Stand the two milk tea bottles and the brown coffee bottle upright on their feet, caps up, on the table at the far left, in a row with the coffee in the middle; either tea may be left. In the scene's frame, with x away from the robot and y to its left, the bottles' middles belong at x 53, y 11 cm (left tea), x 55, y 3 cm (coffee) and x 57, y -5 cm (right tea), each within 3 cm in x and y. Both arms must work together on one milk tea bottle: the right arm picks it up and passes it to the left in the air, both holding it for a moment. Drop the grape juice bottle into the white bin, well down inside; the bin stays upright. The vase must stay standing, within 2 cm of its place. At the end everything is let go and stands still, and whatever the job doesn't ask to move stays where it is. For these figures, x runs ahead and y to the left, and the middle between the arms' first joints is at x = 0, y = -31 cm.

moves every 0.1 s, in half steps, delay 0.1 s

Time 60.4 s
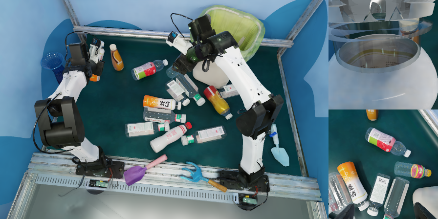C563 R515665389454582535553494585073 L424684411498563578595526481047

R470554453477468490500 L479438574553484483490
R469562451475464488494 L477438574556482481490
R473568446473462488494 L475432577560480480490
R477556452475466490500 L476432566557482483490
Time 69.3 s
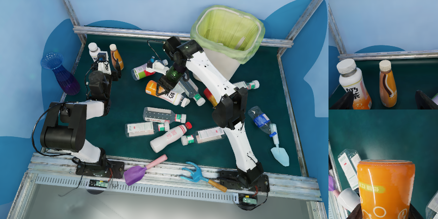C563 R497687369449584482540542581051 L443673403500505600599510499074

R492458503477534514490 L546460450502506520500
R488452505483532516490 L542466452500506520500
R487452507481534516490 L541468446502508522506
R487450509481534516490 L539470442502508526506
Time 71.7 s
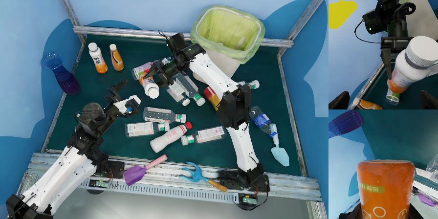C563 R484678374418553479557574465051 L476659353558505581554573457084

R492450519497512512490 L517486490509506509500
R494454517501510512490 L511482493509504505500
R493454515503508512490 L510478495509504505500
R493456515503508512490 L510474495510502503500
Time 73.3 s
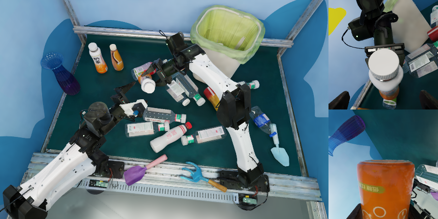C563 R482678376416550480553571453051 L480661352562508578546576455084

R501452508513502511490 L498474496508500497500
R501452508513502511490 L498476496508500497500
R501452510513502511490 L498476496508500497500
R499450510515500511490 L498476496508500497500
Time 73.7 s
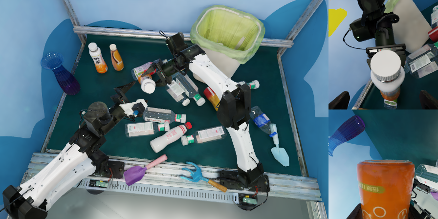C563 R482678376416550480553571453051 L480661352562508578546577455084

R499450510515500511490 L496476496508500497500
R499450510515500511490 L496476498508500497500
R499450510515500511490 L496476498508500497500
R499450510515500511490 L498476496508500497500
R501454508513500509490 L498476496508500497500
R501462508511502507490 L498476496508500497500
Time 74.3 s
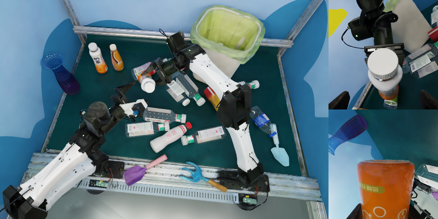C563 R482675376415549481551573455051 L480661352562508578546577455084

R501474506509500505490 L498476496508500495500
R500486504506500503490 L496476498508500495500
R500492504 L498478498506500497500
R500496504 L498478498506500497500
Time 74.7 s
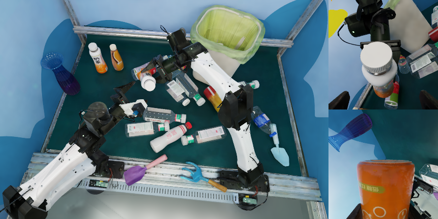C563 R482672377414548482550575456051 L480660352562508578546577456084

R500496504 L500480496506500497500
R500496504 L498484498
R500496504 L498486498
R500496504 L498486498
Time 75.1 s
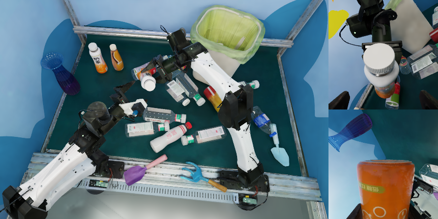C563 R482672377414548482550575456051 L480660352562507578546577456084

R500496504 L498486498
R500496502 L498486498
L498486498
L498486498
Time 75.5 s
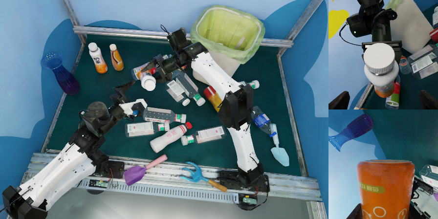C563 R482672377414547483550576457051 L480659352562507578546577456084

L498486498
L498486498
L498486498
L498486498
L498488500
L498492500
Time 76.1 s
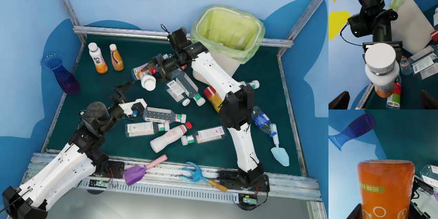C563 R482671377413547483549576458051 L480658352562506578547578457084

L500496500
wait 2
L508504519500500496500
L516512539497502494500
L529512552497502494500
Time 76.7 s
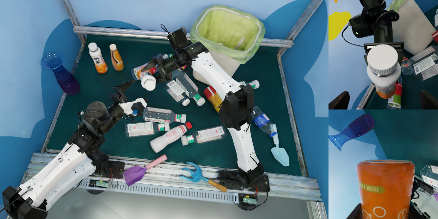C563 R482671377413547483549576458051 L481659354562506578547578457084

L537508551497502494500
L538492539503504492500
L533476531505504489500
L524466524509502487500
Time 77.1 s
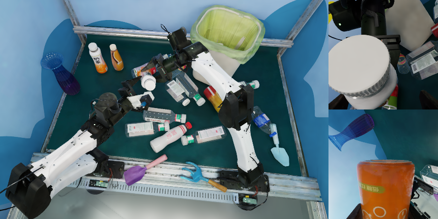C563 R482671377413547483549576458051 L486664362561511578545577454084

L522470522507502489500
L518482516503502492500
L515488515501500492500
L511490509501500492460
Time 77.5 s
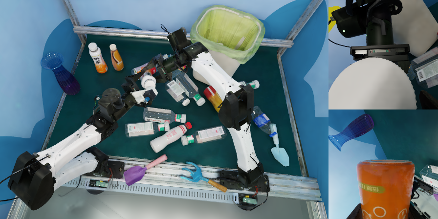C563 R482671377413547483550576458051 L489662366562508578546577456084

L507492505501500494460
L502492502499500494471
L504498500498502496485
L504498500498502496485
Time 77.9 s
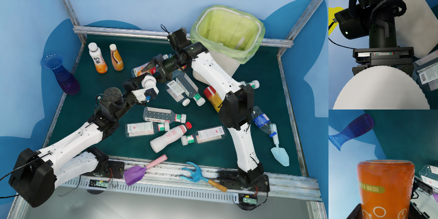C563 R482672377413547483550576458051 L489661366562507579547577457052

L504498500498502496485
L504498500
L504498500
L504498500
L504498498
L502498498
L502498498
